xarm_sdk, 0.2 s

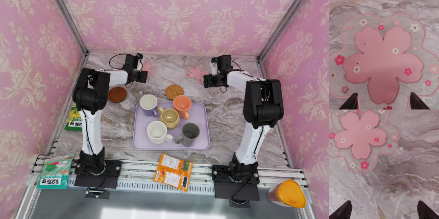R 480 -232 64, 54 10 -84, 19 -98 0, 79. L 530 175 41, 66 -16 -73, -24 -97 -1, 64. Camera -151 -1 841, 49 3 -87, 5 -100 0
right.set_servo_cartesian([479.6, -231.9, 64.4, 179.9, -33.0, 10.8])
right.set_gripper_position(716)
left.set_servo_cartesian([529.7, 175.2, 40.9, -179.5, -43.1, -14.5])
left.set_gripper_position(580)

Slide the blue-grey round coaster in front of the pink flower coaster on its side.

right.set_servo_cartesian([445.4, -260.5, 71.0, 179.7, -27.6, 10.2])
right.set_gripper_position(731)
left.set_servo_cartesian([533.0, 174.2, 15.1, -178.8, -41.1, -14.5])
left.set_gripper_position(560)
